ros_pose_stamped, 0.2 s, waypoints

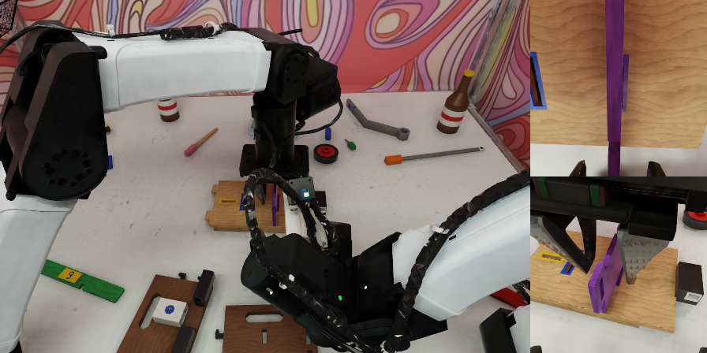R 202 -63 77, 91 16 -38, 18 -98 1, 87. L 278 -39 73, 1 0 -100, -6 -100 0, 36. Camera -127 -34 495, 74 2 -68, 0 -100 -3
right_pose: {position: {x: 0.2018, y: -0.0630, z: 0.0768}, orientation: {x: -0.826, y: -0.075, z: -0.556, w: 0.047}}
right_gripper: {position: 0.0868}
left_pose: {position: {x: 0.2784, y: -0.0385, z: 0.0731}, orientation: {x: 0.999, y: -0.032, z: 0.004, w: 0.001}}
left_gripper: {position: 0.0362}

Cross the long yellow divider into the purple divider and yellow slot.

right_pose: {position: {x: 0.2019, y: -0.0632, z: 0.0771}, orientation: {x: -0.826, y: -0.075, z: -0.556, w: 0.047}}
right_gripper: {position: 0.0880}
left_pose: {position: {x: 0.2775, y: -0.0372, z: 0.0855}, orientation: {x: 1.000, y: -0.031, z: 0.003, w: -0.001}}
left_gripper: {position: 0.0374}
